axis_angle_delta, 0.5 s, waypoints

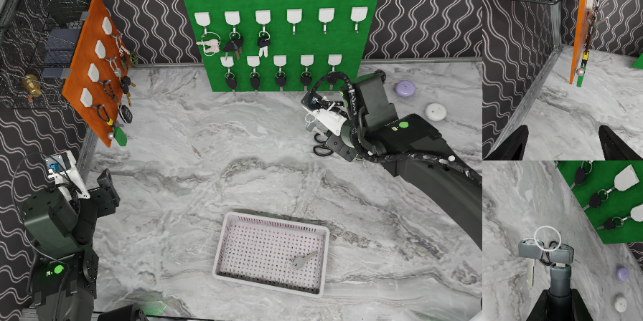R 421 -94 181, 58 25 -77, 73 -58 36, 21. L 279 399 217, 86 28 -44, 31 -95 0, 68. Camera -3 -1 868, 44 13 -89, 7 -99 -11

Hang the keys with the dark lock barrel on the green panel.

right position: 3.7 4.5 8.9; rotation: 0.68 -0.42 -0.60 40.4; gripper: 1.7
left position: 0.0 0.0 0.0; rotation: -0.20 0.72 0.66 0.1; gripper: 6.7
